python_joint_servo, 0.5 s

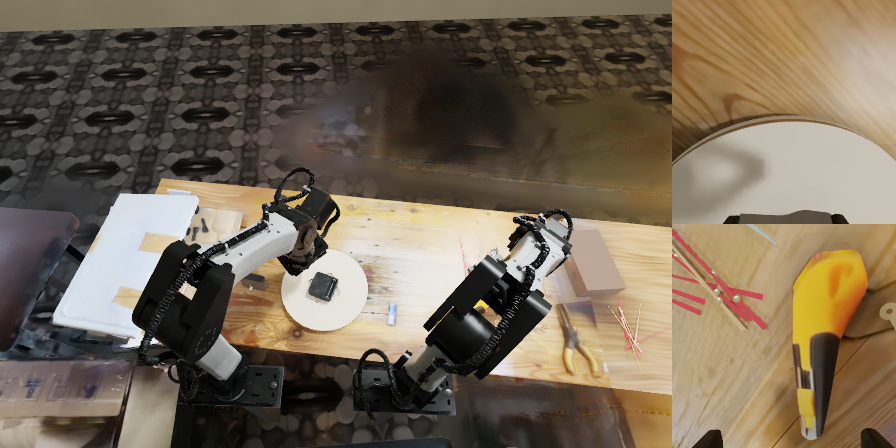R joints -45 92 62 -61 -5 20, 197 -354 81, 4 8 -100, -90 -43 -7, 62. L joints -30 90 55 -44 -6 -70, 272 47 66, 22 0 -98, 64 -76 14, 40. Camera -119 -32 881, 52 1 -86, 4 -100 1
right.servo_j([-0.780, 1.601, 1.074, -1.073, -0.085, 0.343])
right.gripper.move(0.062)
left.servo_j([-0.515, 1.576, 0.965, -0.768, -0.108, -1.216])
left.gripper.move(0.040)

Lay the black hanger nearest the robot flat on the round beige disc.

right.servo_j([-0.808, 1.602, 1.101, -1.002, -0.071, 0.322])
right.gripper.move(0.061)
left.servo_j([-0.536, 1.590, 1.015, -0.798, -0.146, -1.336])
left.gripper.move(0.000)
